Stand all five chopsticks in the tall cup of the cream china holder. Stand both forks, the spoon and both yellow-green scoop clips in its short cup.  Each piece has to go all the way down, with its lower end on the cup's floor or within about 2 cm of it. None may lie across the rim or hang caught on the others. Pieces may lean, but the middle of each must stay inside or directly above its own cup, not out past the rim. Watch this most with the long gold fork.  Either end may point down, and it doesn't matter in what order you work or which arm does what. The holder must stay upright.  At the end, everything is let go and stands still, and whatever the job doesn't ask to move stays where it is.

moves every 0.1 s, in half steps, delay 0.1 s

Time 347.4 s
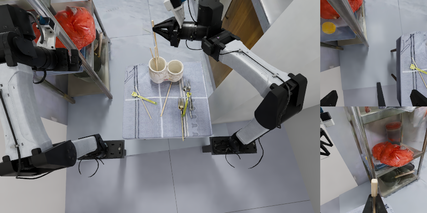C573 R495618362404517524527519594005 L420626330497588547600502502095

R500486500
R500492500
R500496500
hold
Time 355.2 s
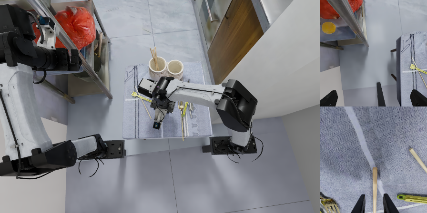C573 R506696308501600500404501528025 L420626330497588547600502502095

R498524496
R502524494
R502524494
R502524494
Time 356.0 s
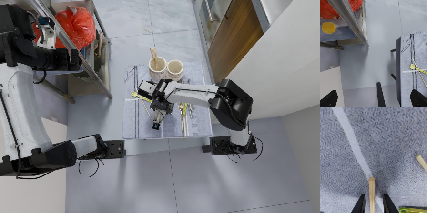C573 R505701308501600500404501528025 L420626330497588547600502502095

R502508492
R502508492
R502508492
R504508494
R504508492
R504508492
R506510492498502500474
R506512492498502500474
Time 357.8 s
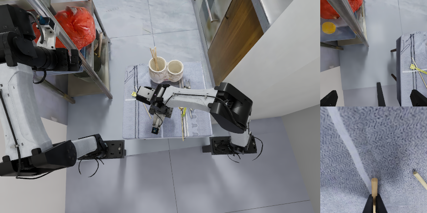C573 R504700301503600500404503527005 L420626330497588547600502502095

R485378485495522522495
R488372493490536535495
R494370500485548547495
R500374504479556553495
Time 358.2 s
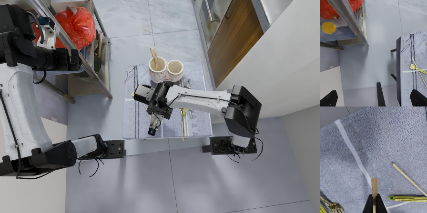C573 R501684300491600499408492538005 L420626330497588547600502502095

R499378512477562555495
R489374515478562559495
R483370521478562563495
R482368527478560565495
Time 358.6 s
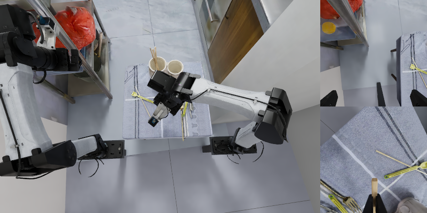C573 R503669302467594497428477566005 L420626330497588547600502502095

R484366539478562565495
R485366547480560565495
R485366555480560567495
R488364563482560567495
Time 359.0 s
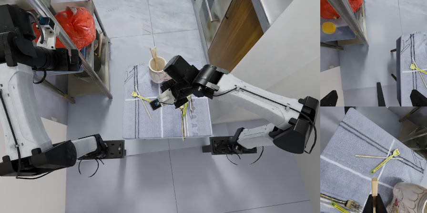C573 R504654309444583504460469586005 L420626330497588547600502502095

R487364575484560569495
R489362585486560569495
R490364596486560569495
R492364602488558571495
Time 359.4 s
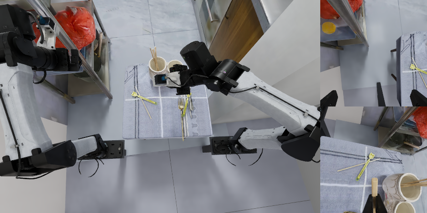C573 R504641322428567519499472596005 L420626330497588547600502502095

R491364610490558571495
R491364614491558574495
R487370619493560574495
R482380627494562572495
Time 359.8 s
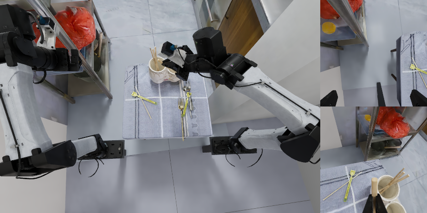C573 R503629338421549537534485593005 L420626330497588547600502502095

R478398625496560566495
R477404619498558562495
R478402599504550558495
R479398583511544555495
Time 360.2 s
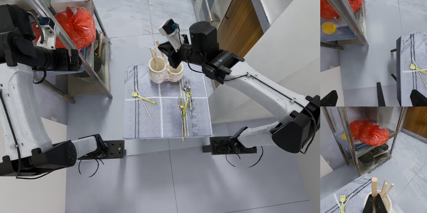C573 R499629354426539554560503580005 L420626330497588547600502502095

R484400561513534547495
R483404545516526539495
R488408529516516531495
R493408522518510527495
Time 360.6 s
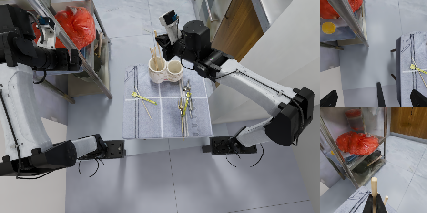C573 R498628361430533564570512570005 L420626330497588547600502502095

R493412516521506523495
R495416512519504521495
R495420510519504519495
R496422508517502517495
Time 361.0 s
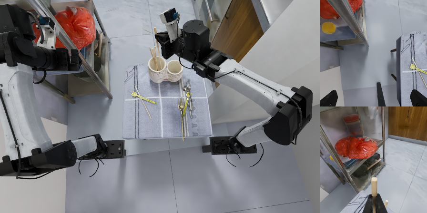C573 R497626362430529566571513569005 L420626330497588547600502502095

R498430506515502515495
R498450504511502511495
R500474500508500506495
R502490498
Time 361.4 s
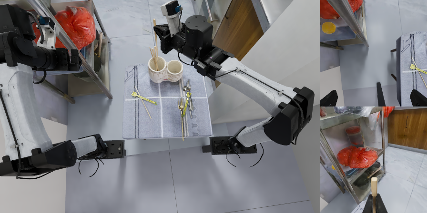C573 R496618363429520568571513570005 L420626330497588547600502502095

R502496496
R504500496
R504502496
R504502496
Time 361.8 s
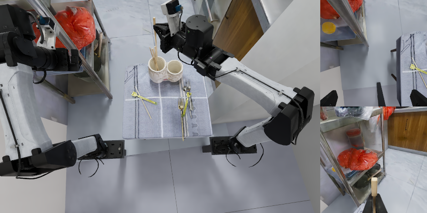C573 R496617363429519568571513570005 L420626330497588547600502502095

R504502496
R504502496
R504504498
R502508500
R502512500
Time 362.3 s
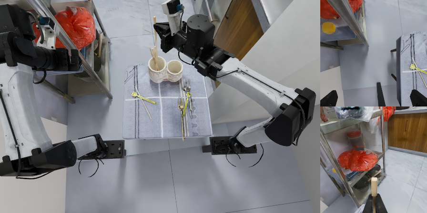C573 R497616363429518568570513570005 L420626330497588547600502502095

R500512500
R500508502
hold
hold
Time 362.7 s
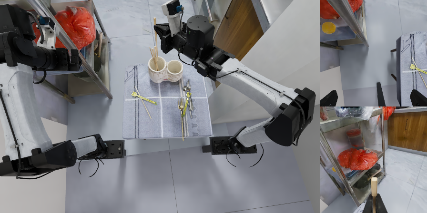C573 R497617363429519568571513570005 L420626330497588547600502502095

hold
R498522502498500498495
R496540502496502496495
R496568502
R494584504
R494592502
R492590503
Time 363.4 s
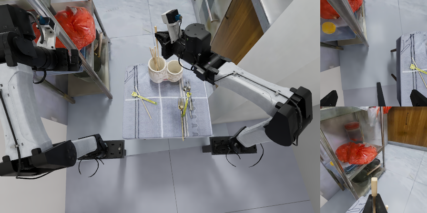C573 R498629361430524567571513569005 L420626330497588547600502502095

R490586505504500504495
R488582505506500504495
R488578503508500506495
R490578501508500506495
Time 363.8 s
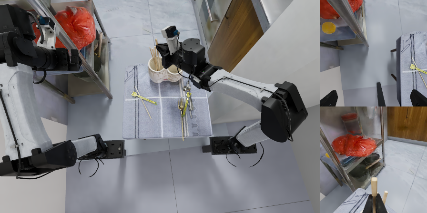C573 R498645361430526567571513569005 L420626330497588547600502502095

R490566501508500506495
R490550501508500506495
R488530501508500506495
R490520501508500506495
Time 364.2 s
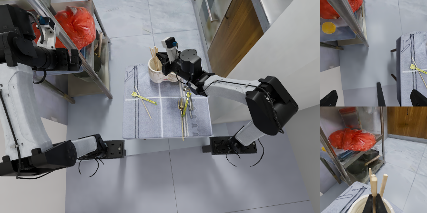C573 R498656361430525567571513569005 L420626330497588547600502502095

R490514501506500504495
R492514501
R492512501502502502515 L514514499498508502492
R494512500500502500515 L528526496498516504492
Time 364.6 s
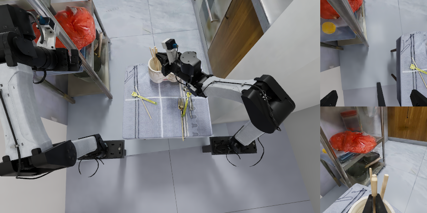C573 R498655361429521568571513570007 L420626330497588547600502502092

R500510494500502500515 L553546491494532508486
R507504488 L571556488493544512490
R521490481492504494500 L591562490495558518486
R532470476487506491500 L603570490493566520491
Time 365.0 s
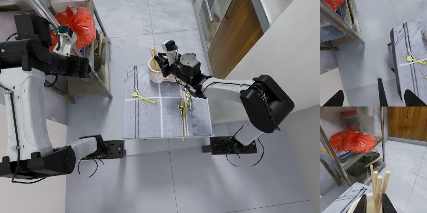C573 R498658360430523568571513569021 L432635327504591541598504481075

R548460475475510482505 L609570491493570522486
R562466476463514476505 L607568493495572522490
R577494489450518465505 L605566493495572522486
R590518498441522456500 L605568495493572522491
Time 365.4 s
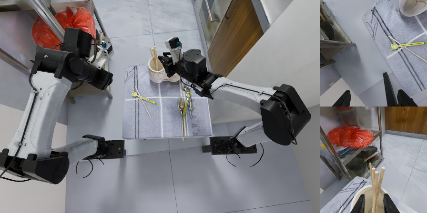C573 R504650356435536567574514565027 L452647324512594532581510442057

R608544505433524452500 L603572494491572521486
R620562503427524447500 L601576494489572521491
R628572502425524447500 L597576492491574521486
R628584500423522447500 L595576492491574521491
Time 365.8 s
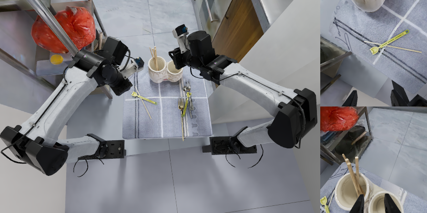C573 R518651362453564561585513551028 L470658322513597520551511415041

R636594497421520447500 L589580492489576521493
R641592493421518449500 L585584491489578521500
R639576487429514453500 L579586493489578519500
R631562482434512460500 L574584495491580517500
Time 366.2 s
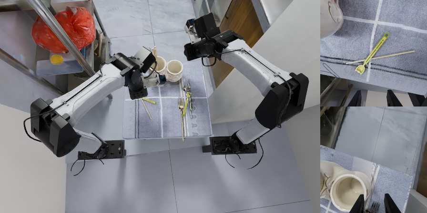C573 R538663369478589540593507535028 L484672319507599507513507401035

R614546473446508467500 L562582500491574513500
R598534472456504473500 L548582503493570512500
R574522471465502480500 L530574504493556510500
R556512473473500484500 L518568503496546508500
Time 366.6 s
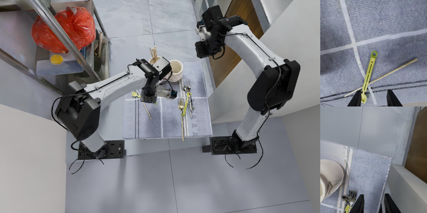C573 R552669369491597522596502529028 L493686319501600500479501402035

R536504476481498489500 L508554500498530504500
R523502477485498491500 L500546498498518504500
R517500481488498493500 L492532494496510506500
R515498485490500495500 L493522492496506506500
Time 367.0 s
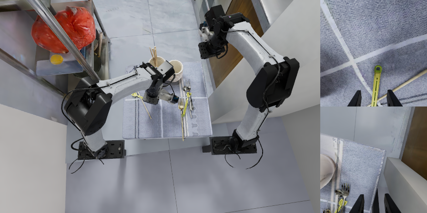C573 R555670368494598518596501529028 L495692320502600501468502405035

R515498487490500495500 L491516489496504506500
R515498487490500495500 L489514487496502506500
R513500489492500496500 L487514487494502508500
R511502489494500498500 L487514485494502508500
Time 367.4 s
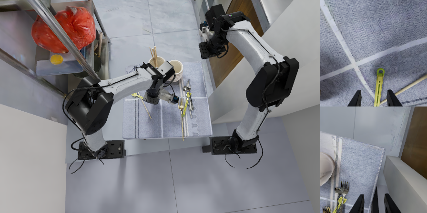C573 R556670367495599516596500529028 L495693321503600502467503406035

R506502492 L489512487494502508500
R502502496 L489510487496502506500
L491506491496502504500
L494502494
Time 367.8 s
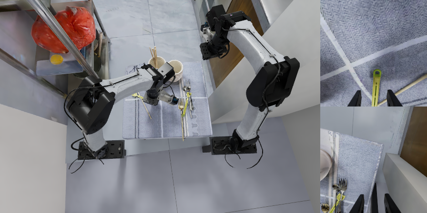C573 R557670366496599514596500529028 L494694319500600500466500406034

hold
hold
hold
hold
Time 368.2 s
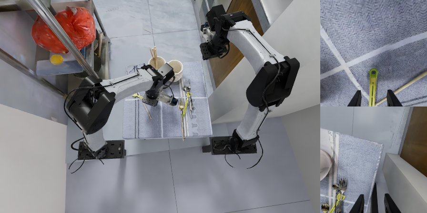C573 R557670366496599514596500529028 L494694319500600499466499406034

L502510502500504500500
L502520504500506500500
L502522504500506500500
L502524504
L504522506
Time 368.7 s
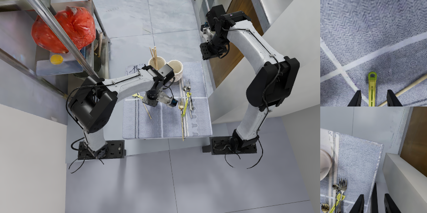C573 R557670366496599514596500529028 L493697318498600498463497407034

L506522506
L506522506
L504520506
L504518506
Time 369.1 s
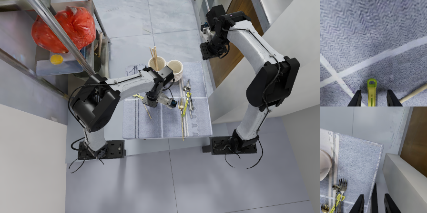C573 R557670366496599514596500529028 L493700318498600498463497407034

L504516506
L504514504
L504514504
L502514504
L502514504
L502514504
L504514504
L504514504
L502514504
L502516504502500498466
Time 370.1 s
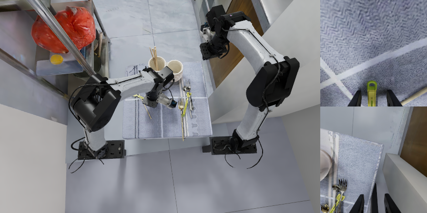C573 R557670366496599514596500529028 L493700318498600498463497407034

L502520504502500498466
L498516498498500500486
L496514496498500500493
L496512494498500502493
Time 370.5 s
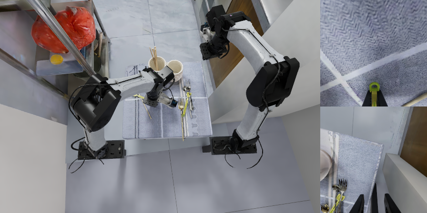C573 R557670366496599514596500529028 L494700320500600500462500407008

L496510494498500502493
L494496494
L496484496
L496456496500496498493
L496428496502494494493
L502390502511482481493
L515358515522470465493
L528334526531458454493
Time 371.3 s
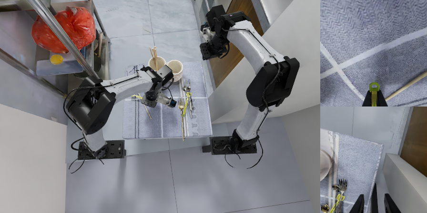C573 R557670366496599514596500529028 L493691318503600503466504406008

L530326530531450448493
L534328538531444446493
L537326544532442442493
L541328551534440440493
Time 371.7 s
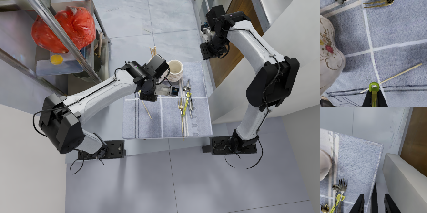C573 R557670366496599514596500529028 L497667322522595521491524403008

L543330557536440438493
L546336563538440436493
L548340569542440435493
L552350571544440435493
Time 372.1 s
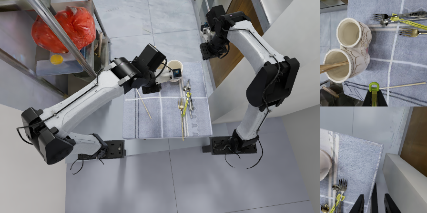C573 R557670366496599514596500529028 L501650328535584541523535409008

L551354575546438433493
L551364581549436429493
L549370585551436427493
L547392589553436425493
